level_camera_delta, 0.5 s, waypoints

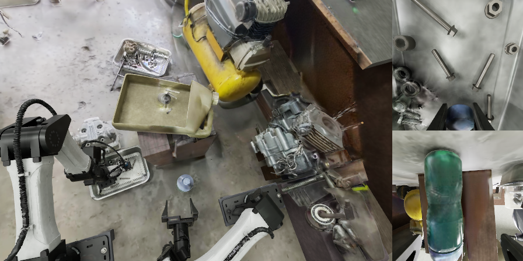R 31 803 -25, -8 39 92, -100 -2 -8, 94. L -273 899 89, 15 99 6, 41 -1 -91, 29. Camera 928, 12 93 34, 99 -13 0

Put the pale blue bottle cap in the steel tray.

R502499501501500498501 L501502503501499500471
